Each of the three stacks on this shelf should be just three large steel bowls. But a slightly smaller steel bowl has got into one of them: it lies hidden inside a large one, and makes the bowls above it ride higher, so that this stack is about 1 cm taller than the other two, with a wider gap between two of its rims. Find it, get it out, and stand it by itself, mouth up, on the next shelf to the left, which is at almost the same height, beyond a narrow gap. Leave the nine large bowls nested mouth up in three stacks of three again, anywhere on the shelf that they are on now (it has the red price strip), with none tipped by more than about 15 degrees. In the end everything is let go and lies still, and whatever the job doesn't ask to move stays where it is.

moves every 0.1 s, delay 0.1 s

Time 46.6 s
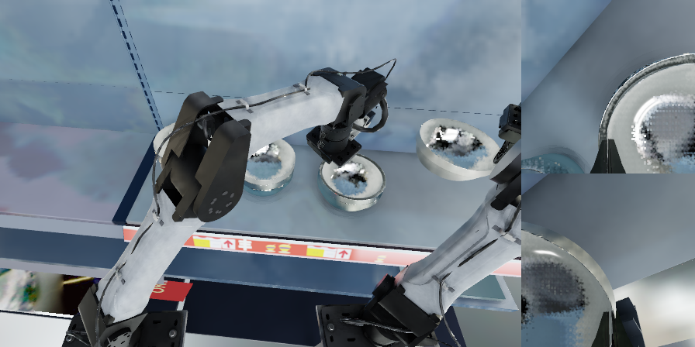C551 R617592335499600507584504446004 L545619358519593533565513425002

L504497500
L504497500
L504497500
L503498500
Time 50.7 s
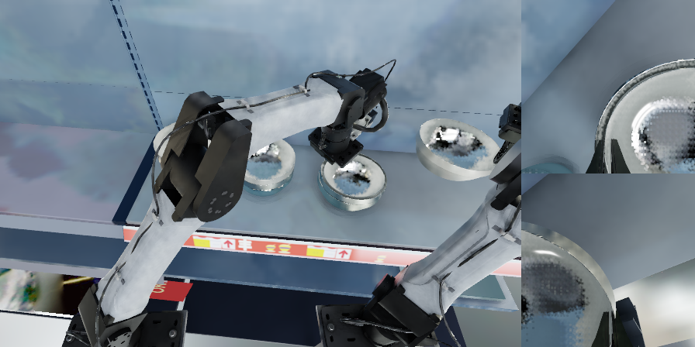C551 R617592335499600507584504446004 L547619358523592533565511425007

L497507496
L497508496
L497509496
L497509496
L497509496498500502493
L497509496498500502493
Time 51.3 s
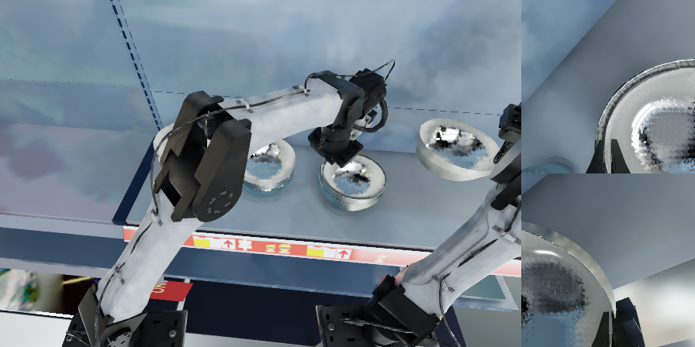C551 R617592335499600507584504446004 L547619359523591534565511425005

L498509495498500502500
L498509495498500502500
L498509495498500502500
L498509495497500502498
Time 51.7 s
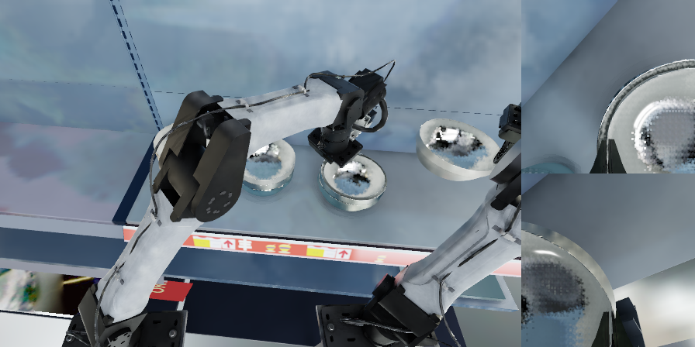C551 R617592335499600507584504446004 L547619359523591534565512425003

L498509495497500502498
L498509495497500502498
L498509496498500502498
L498509495498500502498
L498509495497500503498
L498509495497500502498
L499509496498500502498
L498509496498500502498
L498509495497500502498
L498509495497500502498
L498509495497500502498
L498509495497500502498
L503496501499500500498
L507483506501500498498
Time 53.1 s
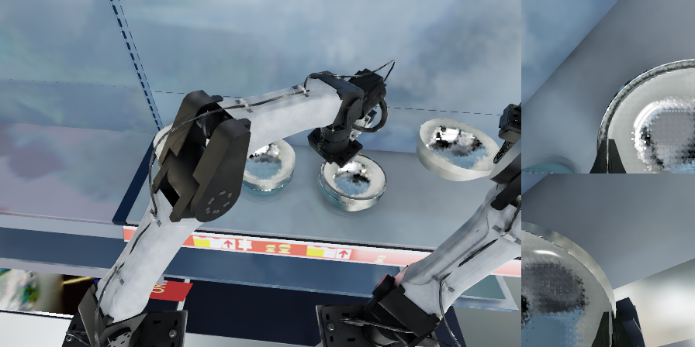C551 R617592335499600507584504446004 L547619359523591534565512425003

L510474508503500496498
L511466509504500494498
L510456509505500493498
L511446509506500492498
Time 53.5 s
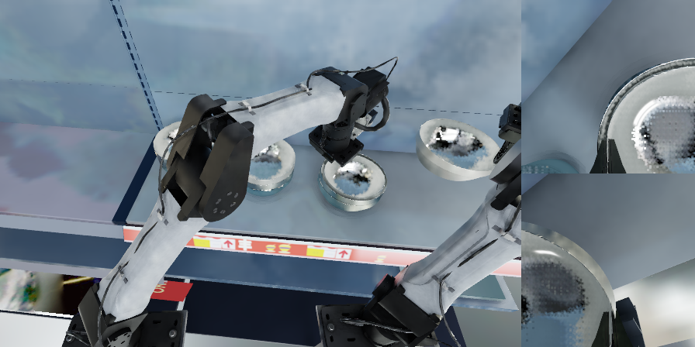C551 R617592335499600507584504446004 L547618358520593532565511425003

L509436507508500490499
L506432506510500488499
L503436504510500488499
L495428501509498489499
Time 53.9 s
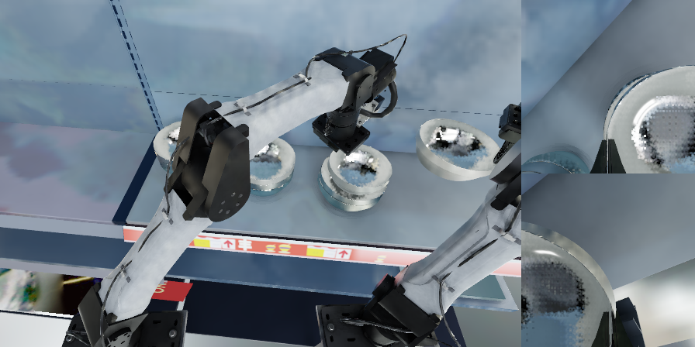C551 R617592335499600507584504446004 L548611359523592533565511425003

L495429501509498489499
L491419502510497487499
L495425503511497487499
L492424503511497488499
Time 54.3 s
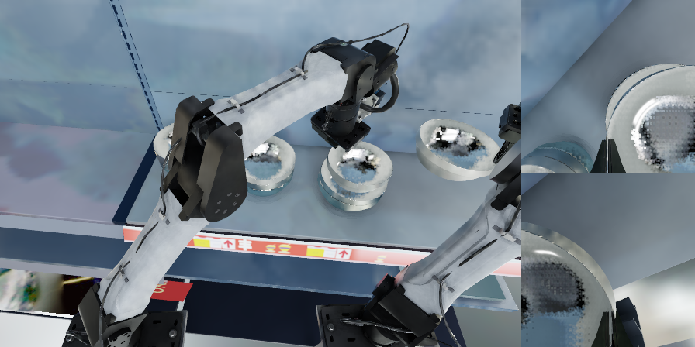C551 R617592335499600507584504446004 L546606358522592533565511425003

L480427504509494490499
L467429505507491492499
L472434508508491491499
L471435510509491491499
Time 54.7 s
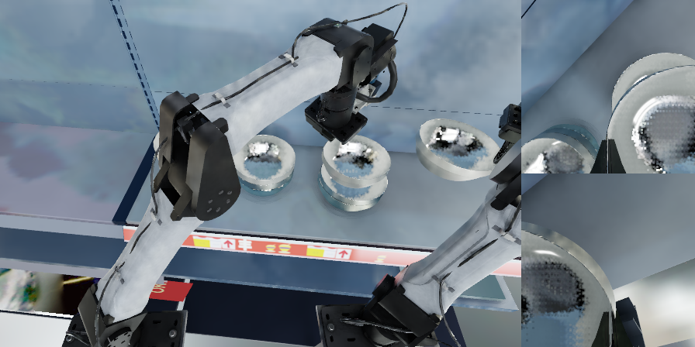C551 R617592335499600507584504446004 L540599356520592533568511427003

L466443507508490492499
L457449505506489494499
L450454505506487495499
L462458506506490495499
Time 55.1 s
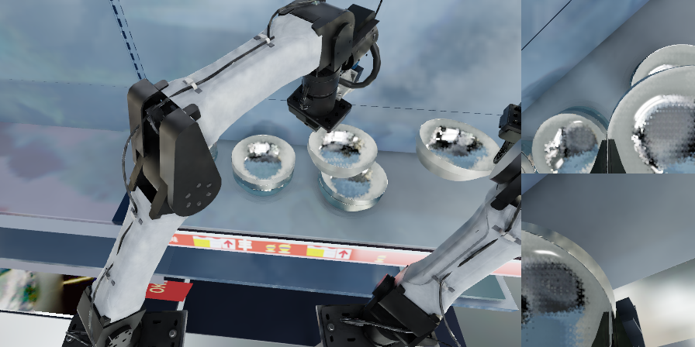C551 R617592335499600507584504446004 L530594357517593533573511433003

L463463506506490495499
L460467504505490496499
L452467503504488497499
L463463505506490495499
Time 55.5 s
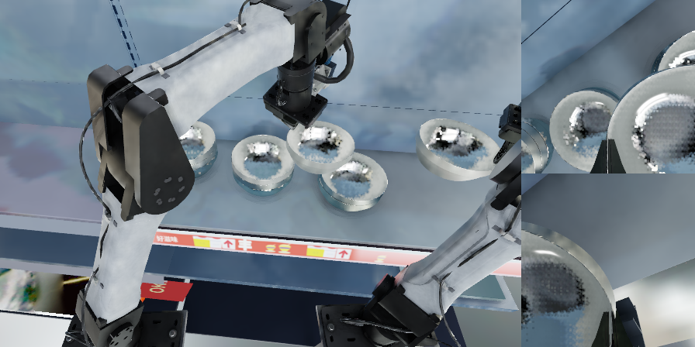C551 R617592335499600507584504446004 L518593358511594532579511440003

L463463504508490495499
L459466502508490495499
L453468503508489495499
L463466505509491495499
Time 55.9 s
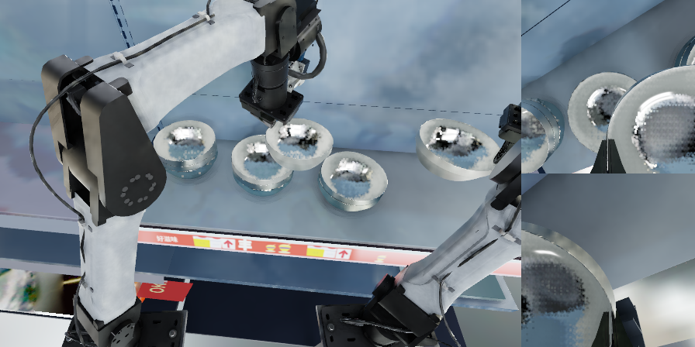C551 R617592335499600507584504446004 L506592358507595532584511447003

L463467504509491495499
L462469503509491495499
L454471503508489496499
L464470504509491495499
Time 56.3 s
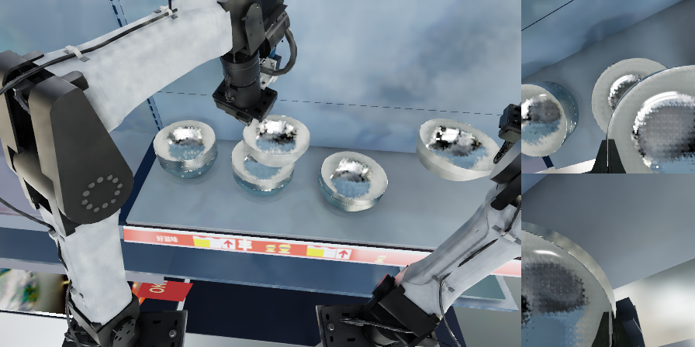C551 R617592335499600507584504446004 L493592358504594533589512455003

L465470504509492495499
L462471503509491496499
L455472503509490496499
L467471503509493496499
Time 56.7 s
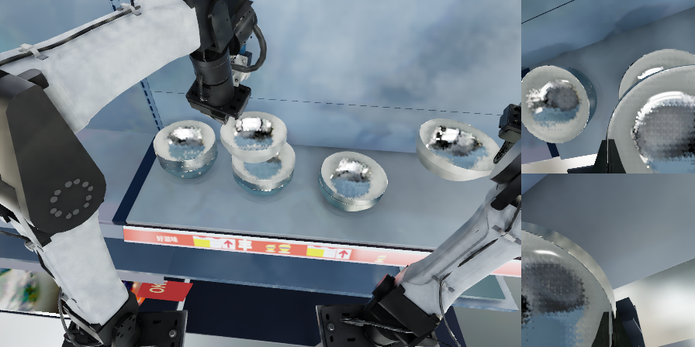C551 R617592335499600507584504446004 L481591359501594533593512465003

L467472502509493497499
L464474501508493497499
L456475501508491497499
L467473502509494497499
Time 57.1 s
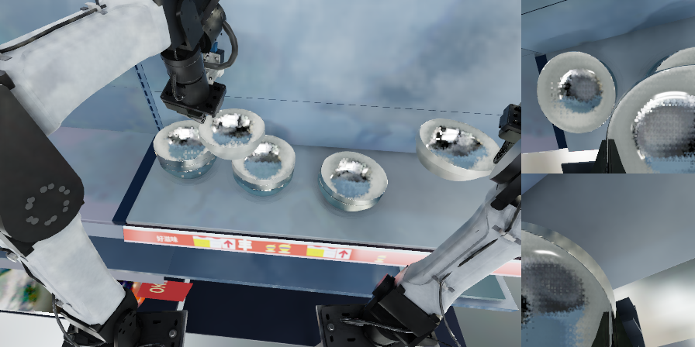C551 R617592335499600507584504446004 L469591359497594533596512475003

L468473502509495497499
L465474502509494498499
L457475502509492498499
L468474501509494498499
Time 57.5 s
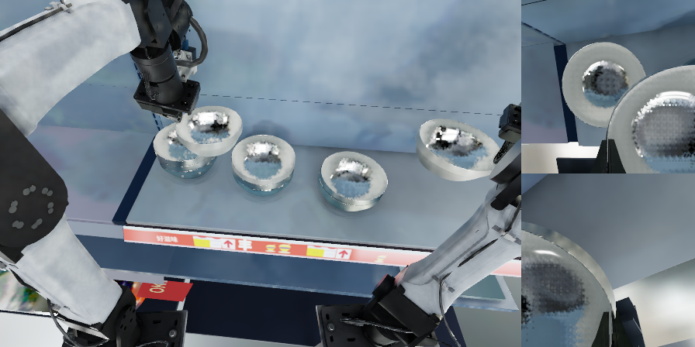C551 R617592335499600507584504446004 L457591359494594533598512484003

L469474501509495498499
L466475501509495498499
L457476501509493498499
L468475501508495499499
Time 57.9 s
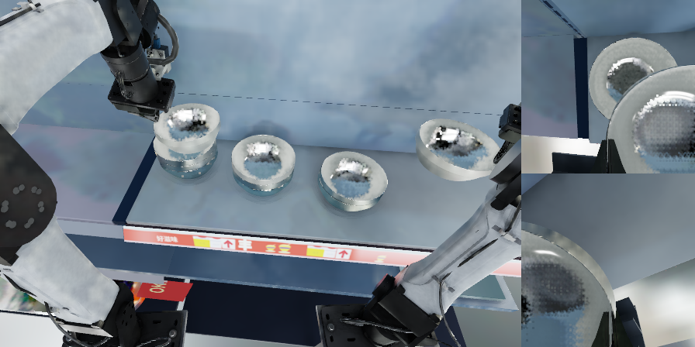C551 R617592335499600507584504446004 L445591360491594533599512493003

L470475501509495499499
L467475501509495499499
L458475501509492499499
L468476502509494500499
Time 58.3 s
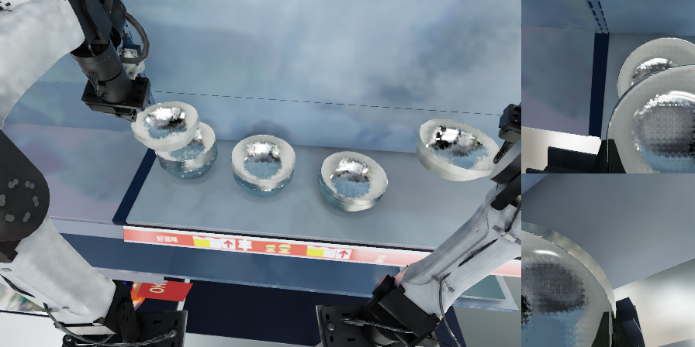C551 R617592335499600507584504446004 L433591359488594532599512502003

L470476503509495500499
L467476504508495500499
L458477505508493500499
L467476507508495501499
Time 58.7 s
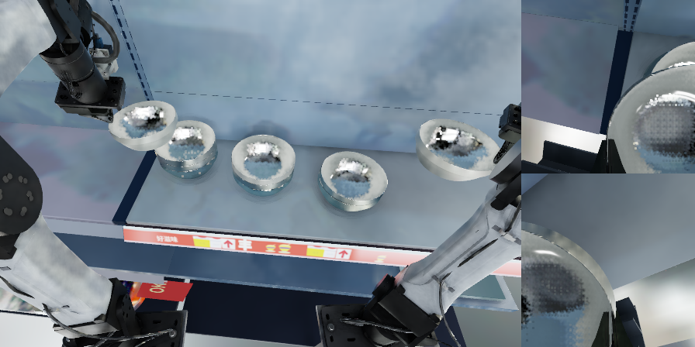C551 R617592335499600507584504446004 L421591358485594531599512511002

R487500501 L468476509509495501499
R474500501 L464475510509494501499
R462501500 L456475509509492501499
R469498502 L466475509509495502499
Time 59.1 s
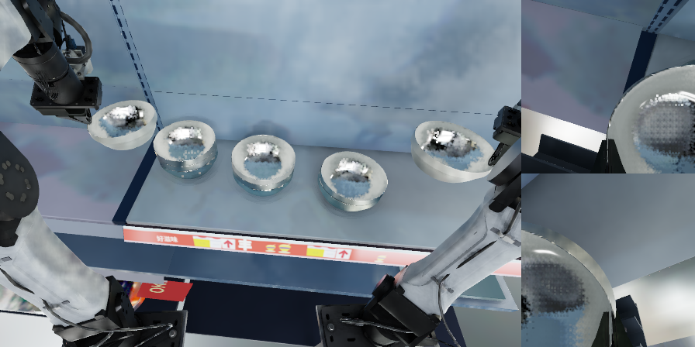C551 R612593334498600505584505446004 L410592358483594529597511520003

R470498502502502499497 L468482509509495502499
R468500502 L466486510509495502499
R461502502 L458491509508493502499
R471500502 L468489507507495502499
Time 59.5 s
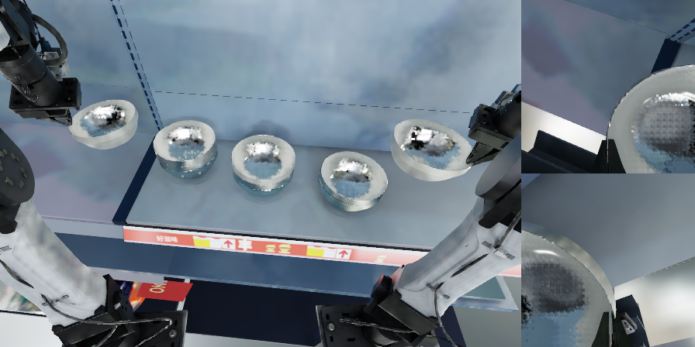C551 R602592335498600506585505447004 L399594358481594529595511528002

R472500501501502500497 L474494509508496503499
R469502501 L476500510509497503499
R462503501 L474513505506497502499
R472501501 L481512500503498500499
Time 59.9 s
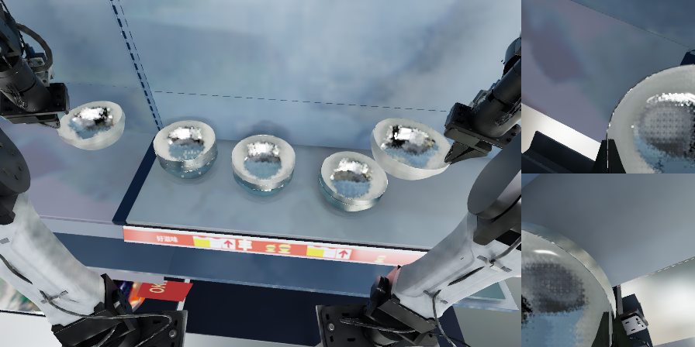C551 R591592335497600506585505447004 L390599360477592531593512534002

R473502500502503500497 L482515501503498501499
R469504501502503500497 L482515504505498501499
R463505500 L479519503504497501499
R471503501 L483514502503498500499
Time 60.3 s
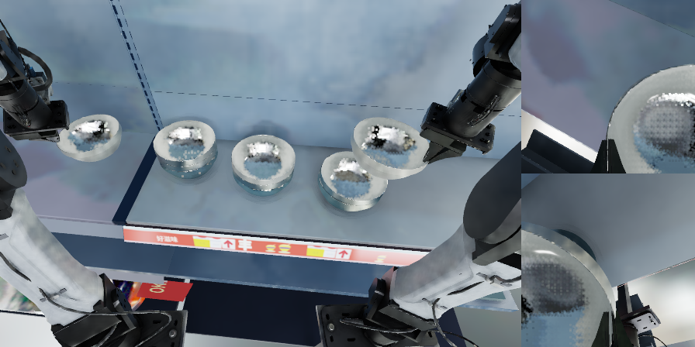C551 R581593336497600508585506448004 L384609360476592530592512537002

R483510500501504500497 L485510503504498501499
R490515500500504500497 L485505505505498502499
R492518498 L485503505505498502499
R492515499 L486502503504498501499
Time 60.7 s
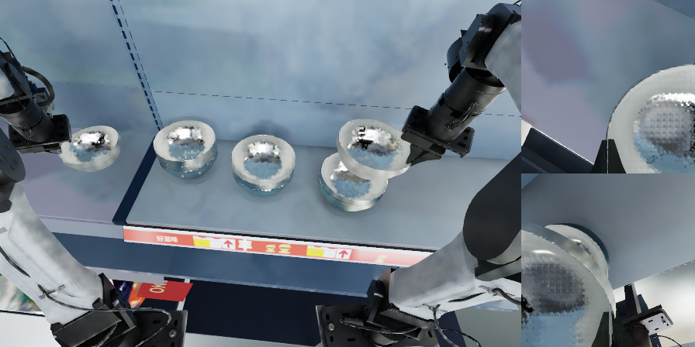C551 R576596336497600508584507446004 L381618360475593529591512540002

R493512499 L488499503504499501499
R494509499 L488496505504499501499
R495508499 L489494506505499502499
R495508499 L489494506505499502499
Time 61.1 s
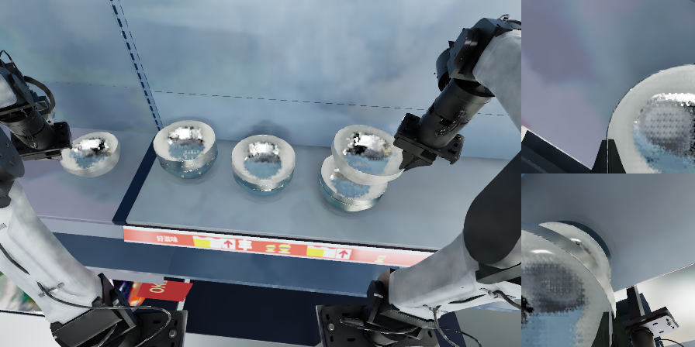C551 R574599336496600507583507445004 L379622359475593528590512541002

R495508499 L489493505505499502499
R495508499 L489494505504499501499
R496506499 L490492505504499501499
R497504499 L491489506505500502499
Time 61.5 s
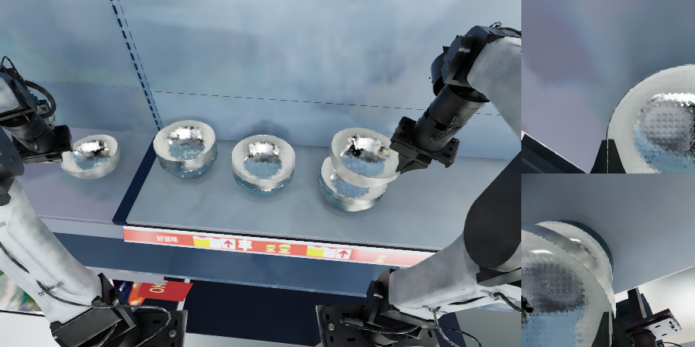C551 R573601336496600507583507445004 L378625359475593527590512542002

R498503500 L491486506505500502499
R498502500 L492485506505500502499
R498502499 L492485506505500502499
R498502499 L493485506505500502499
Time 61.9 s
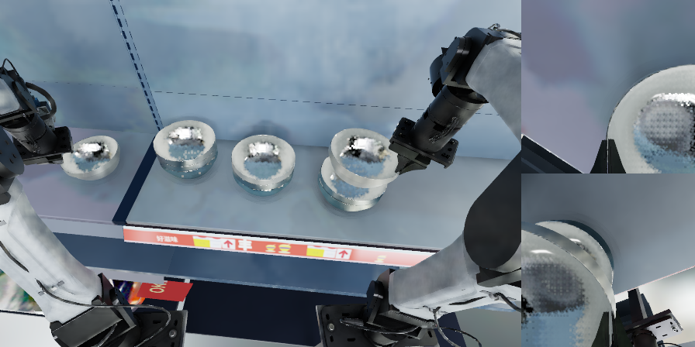C551 R573602336496600507583507445004 L377625359475593527590512542002

R498502499 L493485506505500502499
L495486506504500502499
L496486506504500502499
L496486506504500502499
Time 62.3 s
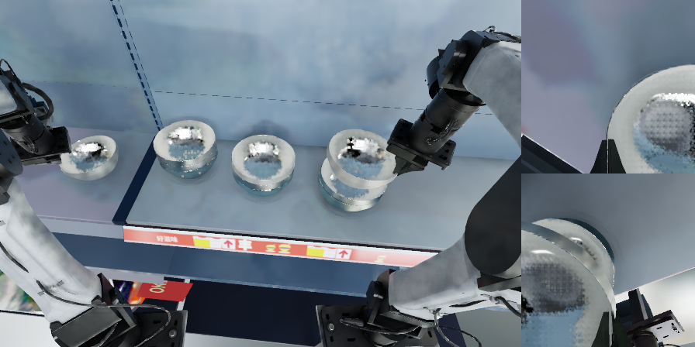C551 R572602336497600508583507445004 L377625359475593528590511542002

L497487505503500502499
L497489504503500502499
L498491502
L499494501
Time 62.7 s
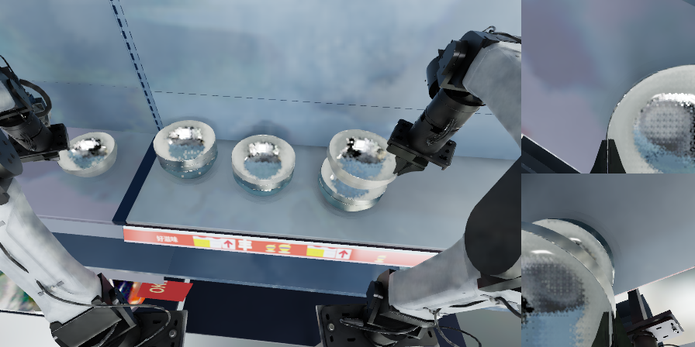C551 R573602336497600508583507445004 L376623360474592530590511542002

L499496500
hold
hold
hold
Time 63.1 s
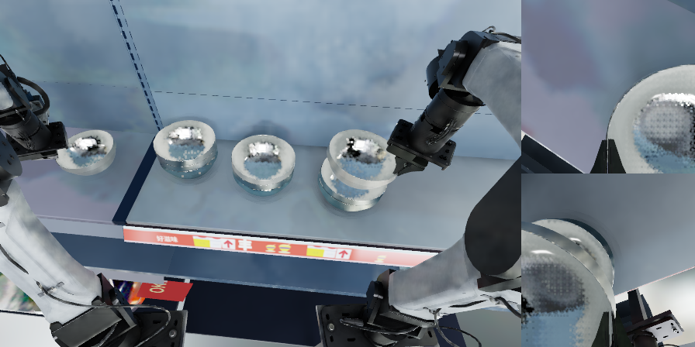C551 R573602336497600508583507445004 L376622360474591531590511543002

hold
R500511502 L502508499496500500499
R499520503 L502514498494500500499
R499519500 L502515498494500500499
R499517498 L503520497493500499499
R500516500 L503523496493500499499
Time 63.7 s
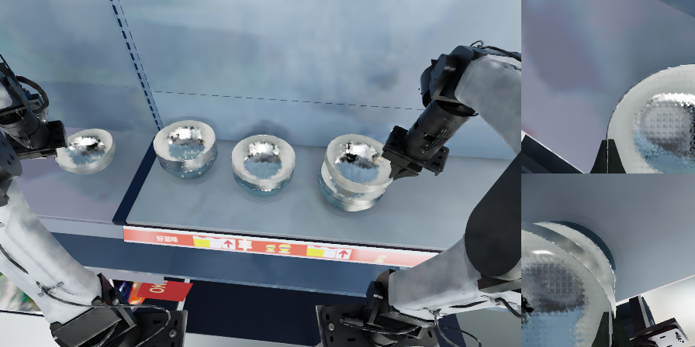C551 R572607337498600509583507445004 L375621361473591532590512543002

R499516500 L503525496493500499499
R499513499 L503526496493500499499
R499511500 L504526496493500498499
R500511500 L504526495493500498499
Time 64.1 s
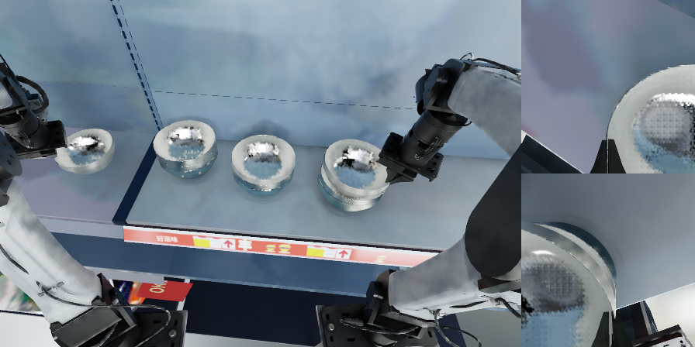C551 R572611337498600510583507445004 L375622361473591532590512543002

R500512500 L505525495493500498499
R500513499 L505525495493500498499
R500513499 L505525495493500498499
R500510499 L504521495494500498499
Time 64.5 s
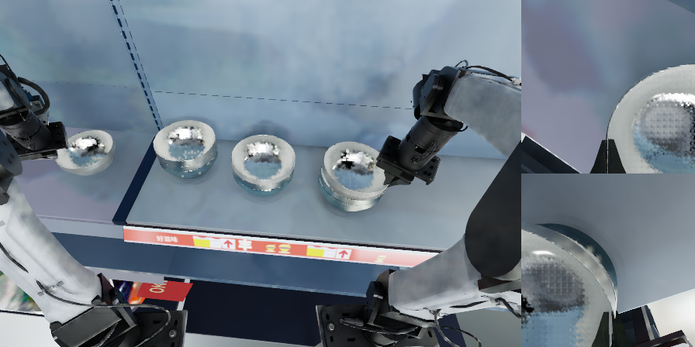C551 R572614337498599510583507445004 L375624361473591530590512543002

R500507499 L504514496496500499499
R500506499 L505507497
R500505499 L504505497
R500505499 L503504498
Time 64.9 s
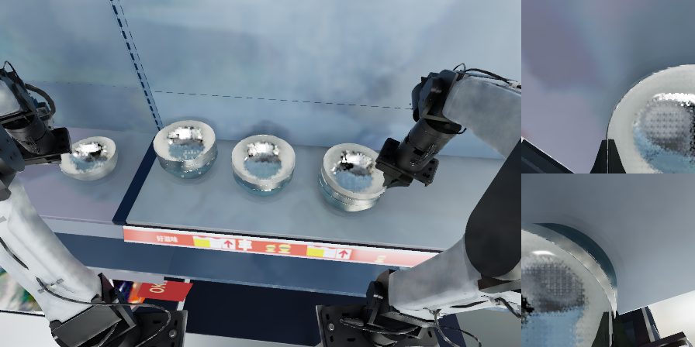C551 R572615337498599510583507445004 L375627360474593527590513542002

R500504500 L501502499
R500503500
R500503500
R500503500
R500502500
R500502499
R500502500
R500502500
R500502500
R500502500
R500502500
R500502500500500500527 L501500500500500500527
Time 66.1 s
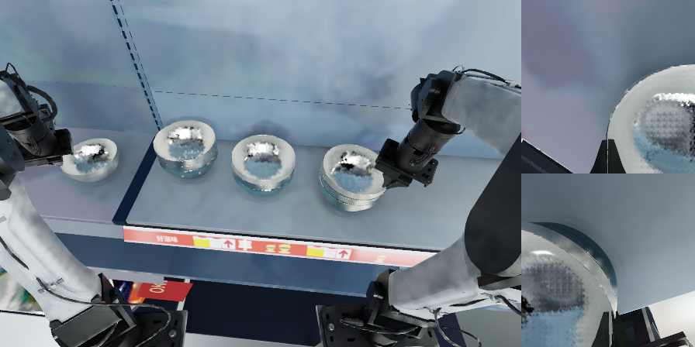C551 R572615337498600509583507445004 L376628360474593526590513542002

R500502500500500500527 L501500500500500500527
R500501499500500500517 L500500499500500500516
R500499499
R500498499
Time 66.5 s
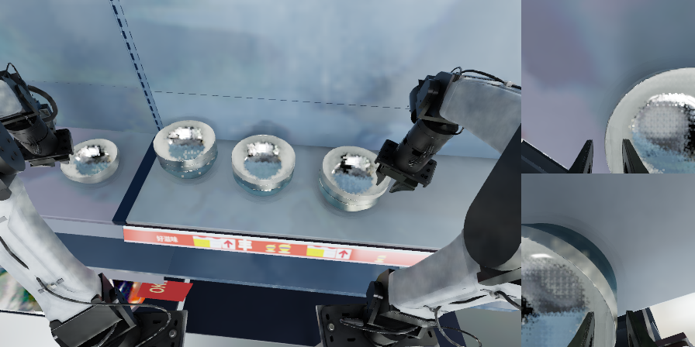C551 R572617337497600508583507445030 L376628360474593526590513542028

R500498499
R501492503503500499500 L497493503502500501500
R502485508504500499500 L495485507503500502500
R502476508504500499500 L495476507503500502500
R502467508505500499500 L495467507503500502500
R502458504504500499500 L498459503503500502500
R500452499502500499500 L502453498502500501500
R501443501503500499500 L502444498503500502500
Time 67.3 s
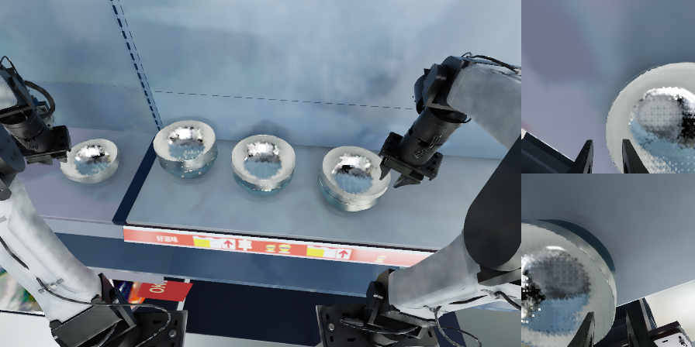C551 R572609336497600506583506445030 L377625358477595522590512541028

R503438504505500499500 L499433504506500504500
R503455507506500498500 L496444508508500505500
R504476507505500498500 L496460508508500505500
R503491503 L498475505505500503500
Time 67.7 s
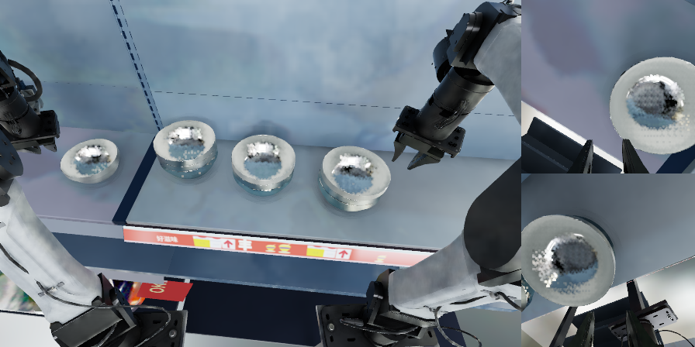C551 R572595336497600507583506445030 L378613357477595523590512541028

R502492503 L499480504504500503500
R502492503 L498480505504500503500
R502492502 L498480505504500503500
R502494503 L498482504504500503500
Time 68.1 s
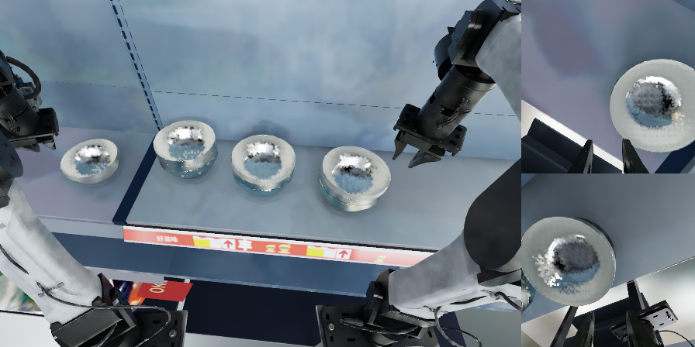C551 R572594336497600508583507445030 L378611357476594523590513541028

R501497502 L498486502503500502500
R501498501 L499493501
L499498500
hold
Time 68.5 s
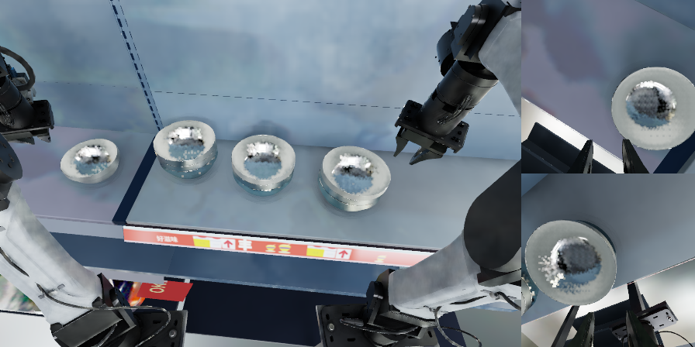C551 R572592336498600509583507445030 L377607358474593527590513542028

hold
hold
hold
hold
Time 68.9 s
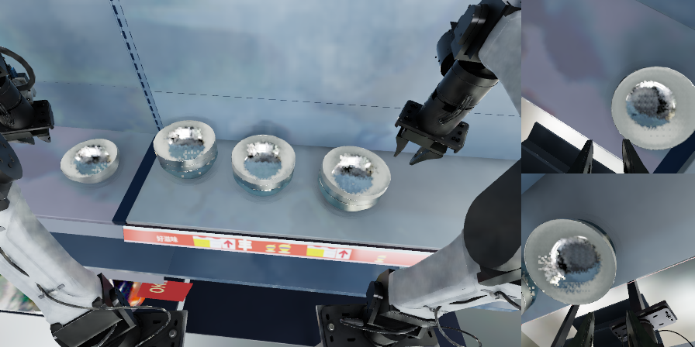C551 R572592336498600509583507445030 L377607358474593526590513542028

hold
hold
hold
hold
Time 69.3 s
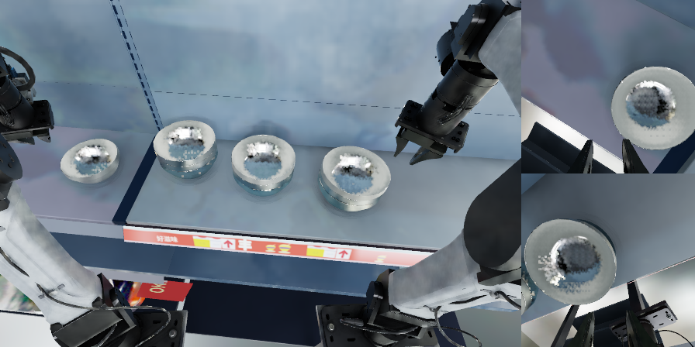C551 R572592336498600509583507445030 L377607358474593526590513542028

hold
hold
hold
hold
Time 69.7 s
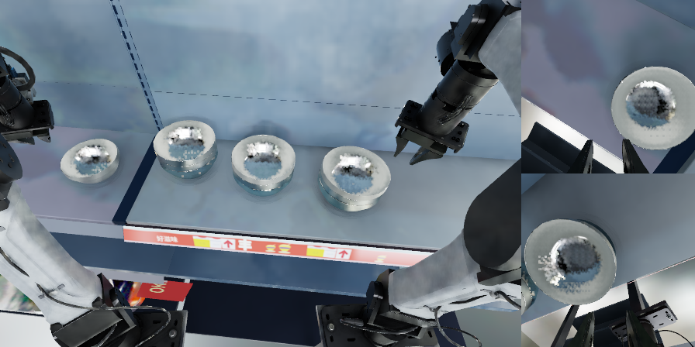C551 R572592336498600509583507445030 L377607358474593526590513542028

done
